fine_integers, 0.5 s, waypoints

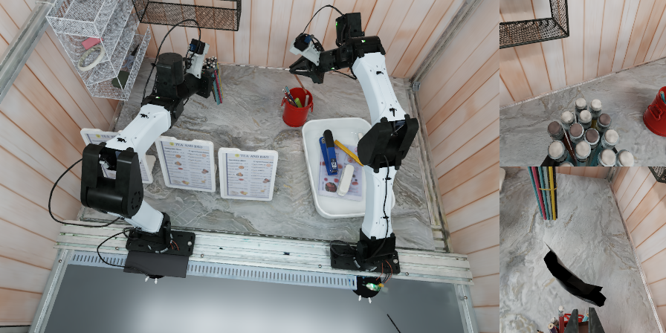R 501 -52 252, 21 80 -56, 97 -13 19, 9. L 459 196 259, 85 -41 -33, -43 -90 1, 31. Camera -188 38 921, 46 2 -89, 8 -100 2
50096,-5247,25170,-17290,-16785,-10994,883,45897,19623,25946,23081,-5091,16399,3097

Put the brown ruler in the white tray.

44640,-17904,21314,-23467,-12414,-7410,282,45895,19618,25937,23073,-5099,16378,0
